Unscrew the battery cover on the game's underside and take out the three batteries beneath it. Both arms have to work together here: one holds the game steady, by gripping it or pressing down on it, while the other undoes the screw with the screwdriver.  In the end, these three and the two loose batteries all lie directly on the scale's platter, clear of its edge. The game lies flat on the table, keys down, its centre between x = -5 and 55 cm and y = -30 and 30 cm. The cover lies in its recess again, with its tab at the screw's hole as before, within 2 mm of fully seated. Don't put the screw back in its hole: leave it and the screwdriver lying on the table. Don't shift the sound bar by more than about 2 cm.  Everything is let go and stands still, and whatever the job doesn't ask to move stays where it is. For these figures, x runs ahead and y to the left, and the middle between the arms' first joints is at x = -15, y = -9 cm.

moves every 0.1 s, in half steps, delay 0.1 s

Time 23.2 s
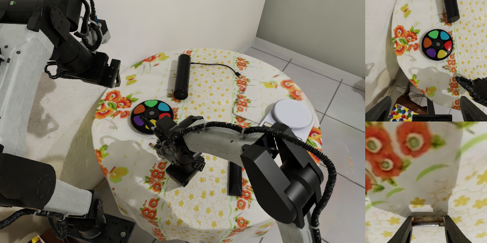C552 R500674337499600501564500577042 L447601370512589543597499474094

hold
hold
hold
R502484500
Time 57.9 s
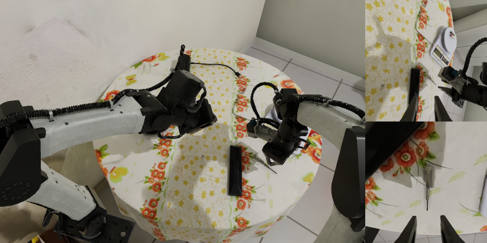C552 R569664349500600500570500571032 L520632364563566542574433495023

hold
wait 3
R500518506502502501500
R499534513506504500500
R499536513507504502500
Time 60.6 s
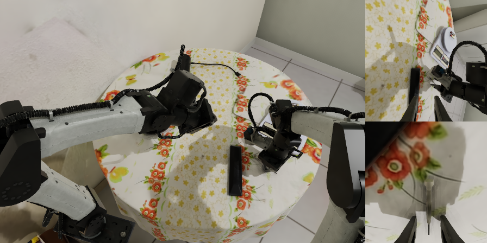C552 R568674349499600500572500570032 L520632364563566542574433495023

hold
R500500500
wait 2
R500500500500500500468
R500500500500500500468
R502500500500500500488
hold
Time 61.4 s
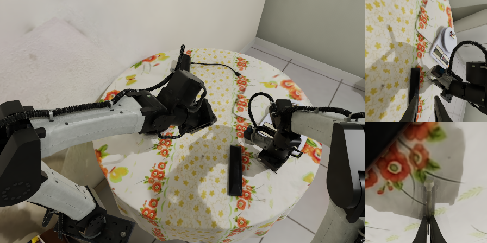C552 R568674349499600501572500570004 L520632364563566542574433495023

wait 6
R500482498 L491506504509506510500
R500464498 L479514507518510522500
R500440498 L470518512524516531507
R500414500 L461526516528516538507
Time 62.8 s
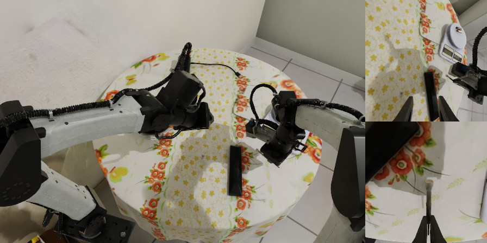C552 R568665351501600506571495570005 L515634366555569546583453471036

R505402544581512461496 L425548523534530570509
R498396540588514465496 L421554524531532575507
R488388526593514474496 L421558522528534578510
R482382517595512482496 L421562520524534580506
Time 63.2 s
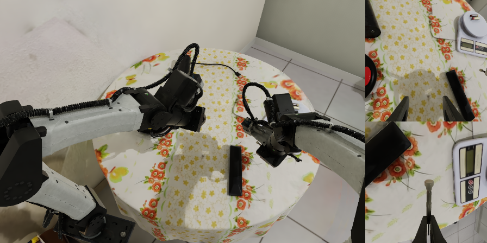C552 R565656351516592536567463564002 L509637370544573552586484451047

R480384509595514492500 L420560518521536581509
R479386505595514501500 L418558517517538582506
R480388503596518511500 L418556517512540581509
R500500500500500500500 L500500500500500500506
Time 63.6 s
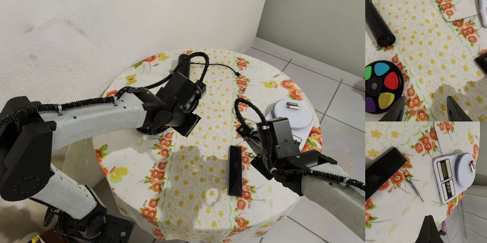C552 R560647346519572566564440547000 L501643373528579555575518436058

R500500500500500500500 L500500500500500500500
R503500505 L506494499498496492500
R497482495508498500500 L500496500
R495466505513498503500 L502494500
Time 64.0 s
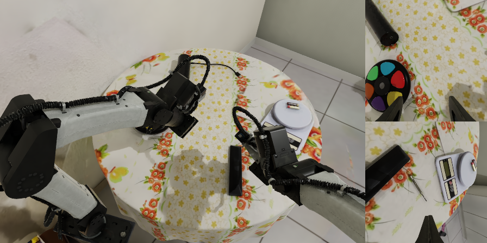C552 R560650345520573565564440548000 L499644374525580555572523435062

R498468507513500501500 L502494500
R498470507513500501500 L502494500
R498470507513500501500 L502494500
R500474506510500499500 L502494500
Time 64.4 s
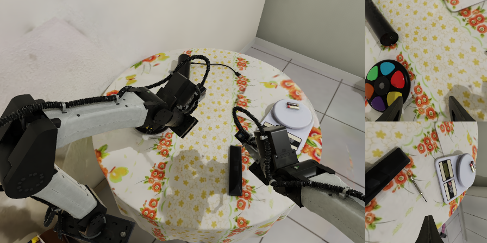C552 R559649345519572567564440547000 L499644374525580555572523434062

R501480506508502500500 L502494500
R501488506 L500496500
R501492506
R503492505
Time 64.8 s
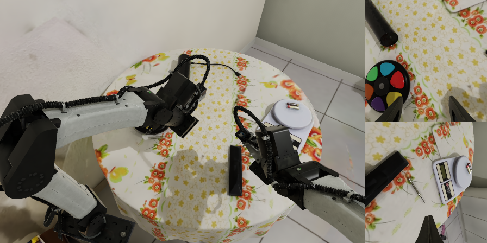C552 R559647345518571568565439546000 L499644374525580555572522434062

R501492506
R501492506
R500494506
R499494504
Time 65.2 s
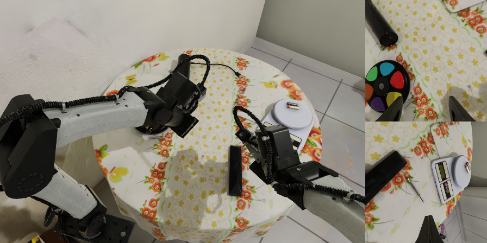C552 R559647345519570569564438545000 L499644374525580555572522434062

R499494504
R499496502
hold
hold
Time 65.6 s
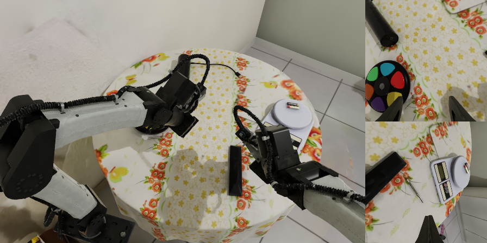C552 R559647345519570569564438545000 L499644374526579555572522434062

hold
R503496505489494497514 L500502500500500500506
R507496511477488491507 L500500500500500500506
R510500514460480488508
R512522507443472486500
R514544497426464486512
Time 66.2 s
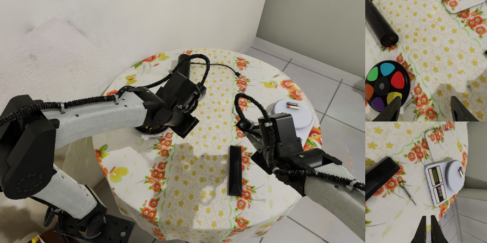C552 R560641351519573566560439551010 L499644374526579555572522434068

R512554489419460490508
R511562485415456497513
R509566479412452504509
R508570473413452514509
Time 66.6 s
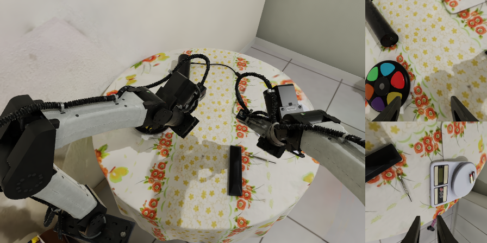C552 R564644357516589543548455575026 L499644374526579555572522434068

R504572468413452522500
R503582470427460523500
R503590472441468521500
R496572462457478517500
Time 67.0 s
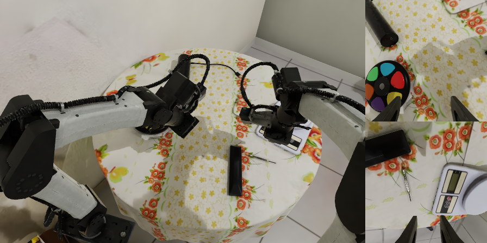C552 R568652362506598520536479591030 L499644374526579555572522434068

R490548459469486514500
R486524462476490512500
R489520464478494510500
R489520464478494510500
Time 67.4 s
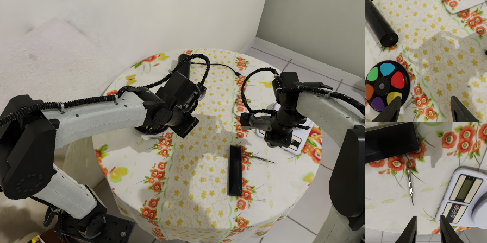C552 R568656361503599516532484593030 L499644374526579555572522434068

R491520463478496510500
R492520467479496507500
R495518472483498506500
R499510482488500503500
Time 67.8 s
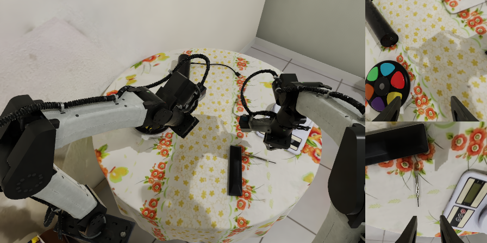C552 R567657359500600510531491595030 L499644374526579555572522434068

R501504489
R501500496
hold
hold
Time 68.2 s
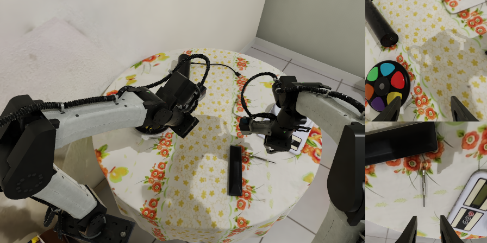C552 R567658357499600506531495595030 L499644374526579555572522434068

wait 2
R501518506
R505536511501502498500
R507554513
R507564513501504498500
R508552506
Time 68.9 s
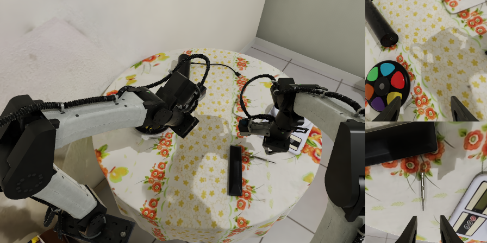C552 R567662357499600505531496595030 L499644374526579555572522434068

R507546502501504498500
R508542500500504498500
R507542496
R507536496
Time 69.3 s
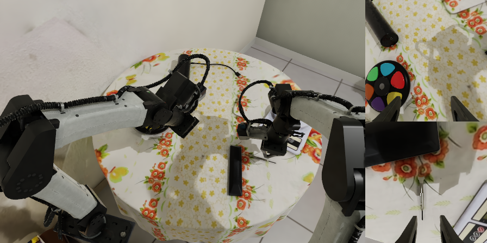C552 R567668358499600503531497595030 L499644374526579555572522434068

R507534494
R505530497
R505530497
R504530493497502497500
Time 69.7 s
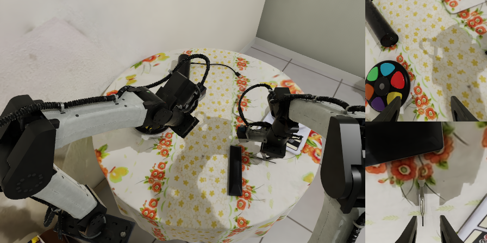C552 R567671357499600503531498595030 L499644374526579555572522434068

R506530490
R505532486495502497500
R505526486
R506522490
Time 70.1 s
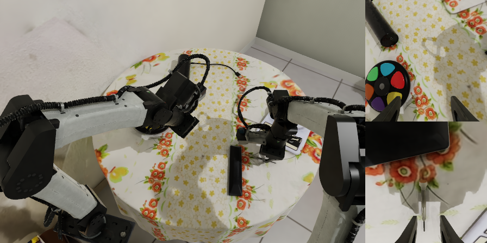C552 R567673357499600501531500595030 L499644374526579555572522434068

R506518492
R504518493
R504518493
R506518492
R505514495
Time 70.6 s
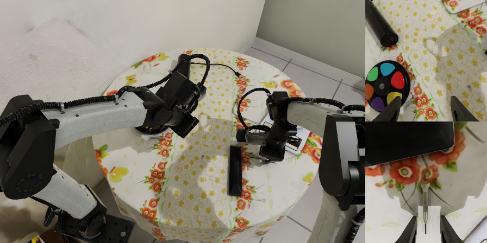C552 R567674356499600501531500595030 L499644374526579555572522434068

R506508499
R506506499
R506504499
R506502499
R506502499
R506502499
R506502499500502498469
R504502499501502498469
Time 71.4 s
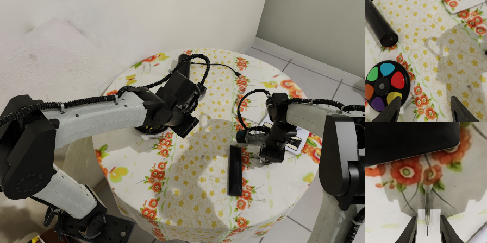C552 R567674356499600500531500595021 L499644374526579555572522434068

R505502497500502498488
R503502497
R503502497
R503502497
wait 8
R501484498 L486494503503506514500
R501466496 L473486507506512525500
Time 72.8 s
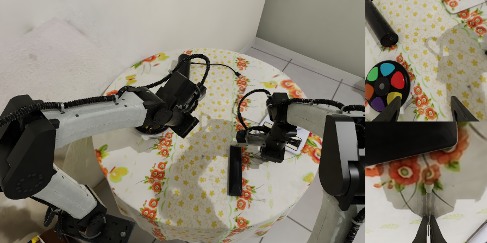C552 R567674356499600501532500595005 L499644374526579555572523434068

R501442496 L454488514508522541500
R501418496 L437492518509528553500
R505402513516508492496 L419506521509534570500
R509392535535514483496 L410518521508542580500
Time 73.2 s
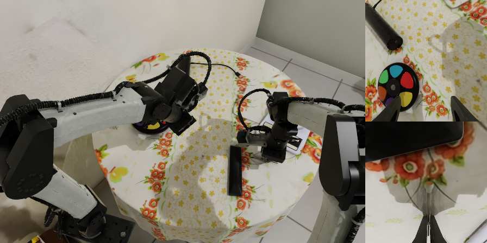C552 R568672355500600498532502595005 L496642376521580556561534428068

R505386546560526475496 L419524531511552586500
R504390555575532471496 L426530543514558587500
R485396539585532476496 L438546549511544567500
R477394533588532482496 L449562550507528546500
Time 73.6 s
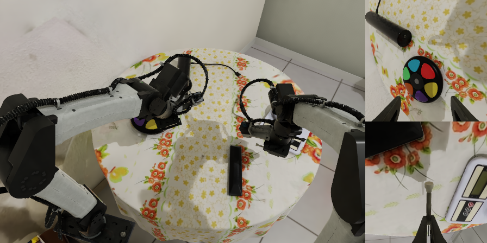C552 R570661357513597519541477588005 L486642381507580559528555421068

R471386524593532493496 L431594520494510534500
R466380519597530500496 L411620490481498532500
R466382511598530510496 L429598481482496525500
R466384504595528517496 L455564487486498518500
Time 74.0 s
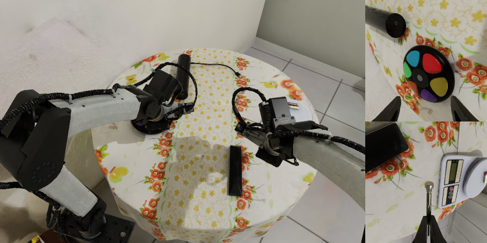C552 R565652353523584549548447570005 L477653384499582557515557419068

R466386504593526526496 L480532495493500512500
R468386502593526534496 L484526496496500509500
R473390499590526539496 L482526494494498510500
R476392494589528543496 L482526494494498510500
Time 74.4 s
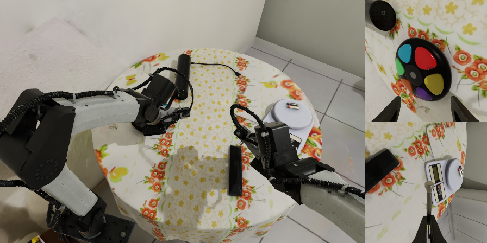C552 R560645347523562575560430540005 L475656383497583556514556418068

R468412487569514538496 L482526492494498510500
R458430482553500530496 L484522494494498508500
R455416478539498523496 L491512496497500505500
R453398477531500517496 L496504499
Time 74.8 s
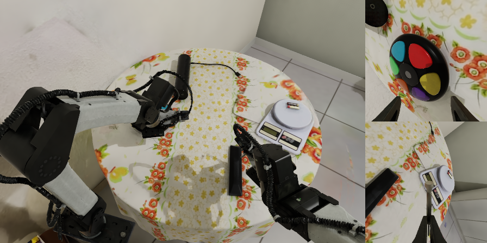C552 R556641343518549585568431525005 L473659383494584554513554417068

R468404487524504514496
R487420499519508512496
R501436506517508510496
R501444506515506511496
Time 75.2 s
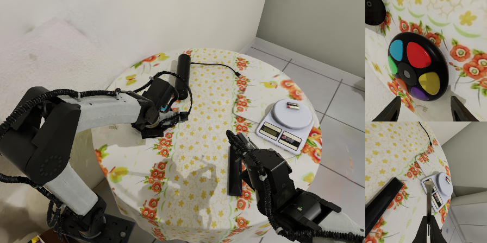C552 R551636340516545588569431523005 L473659382493584553512554417068

R498442507517504510496
R496440507517504512496
R496446507517502510496
R496464507512502507496
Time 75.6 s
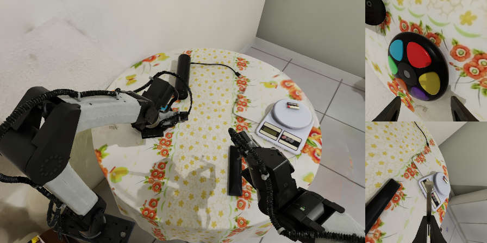C552 R551632340517542589571432519005 L473659383493584553512554417068

R497484503505500503496
R495494503
R495494503
R494498501
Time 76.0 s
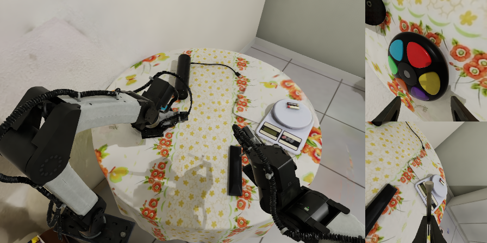C552 R551629341517540590572433516005 L473659383493584553512554417068

R494498501
R496498501
hold
hold
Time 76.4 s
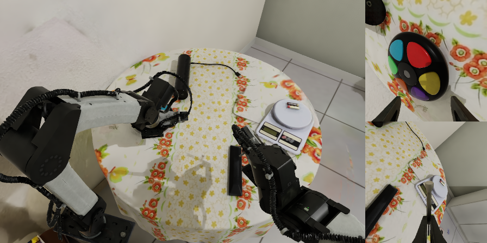C552 R551629341516540590572433516005 L473659383493584553512554417068

hold
L500516500
L500532502500500502500
L500532502
L501536506
L502534508
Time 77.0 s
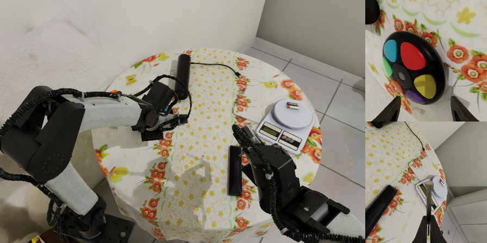C552 R551629341516539590572433516005 L473663382493584553512554417068

L500534508
L500526506
L501520510
L501518512
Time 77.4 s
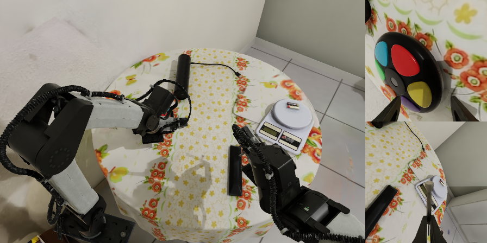C552 R551629341516539590572433516005 L473667383493584554512554417068

L499522511
L497520513
L498516515
L498512515
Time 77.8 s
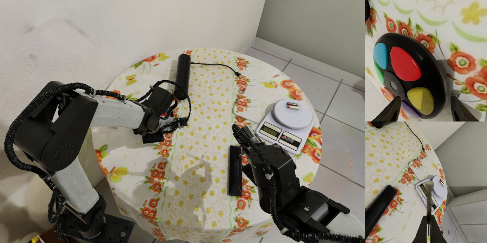C552 R551629341516539590572433516005 L472669384493584554512555417068

L501508512
L504504509
L506506507
L506504507
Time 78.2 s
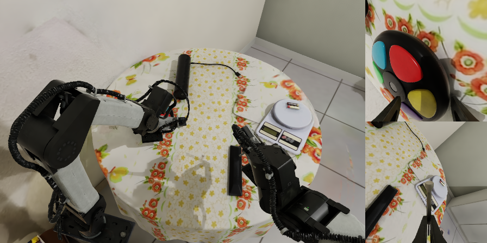C552 R551629341516539590572433516005 L471669385492584554512555417068

L506504507
L506504507
L505504505
L505504503
L504506501
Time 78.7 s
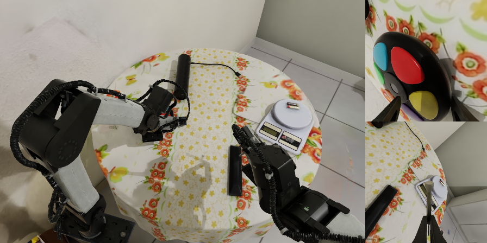C552 R551629341516539590572433516005 L472669386492584554512555417068

L504504501
L502504500
L501504498
L501504498
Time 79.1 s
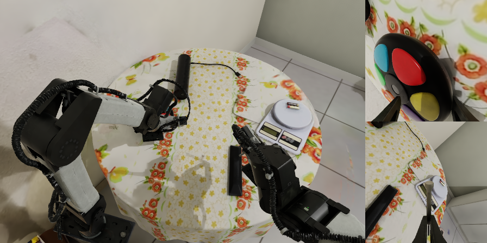C552 R551629341516539590572433516005 L472669387492583555511555417068

L501504498498498500492
L500504498498498500492
L499502496498498500495
L501500498
L501500498
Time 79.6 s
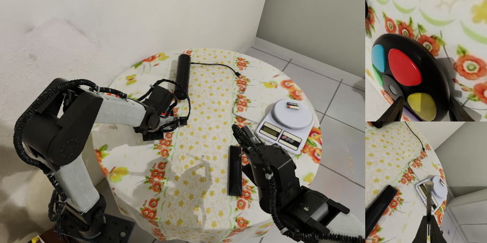C552 R551629341516539590572433516005 L472670386492584554511555417061

hold
L500500498500498500493
L501500498500500500493
L500500498500500500494
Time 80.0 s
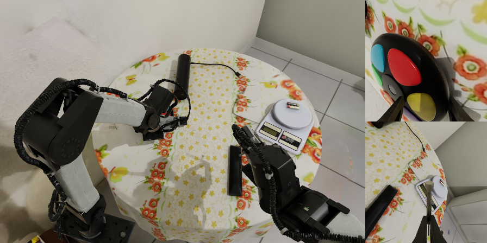C552 R551629341516539590572433516005 L472670386492584554512554417059

L500500498500500500494
L500500498500500500494
L500500498500500500478
hold
L500500498500500500485
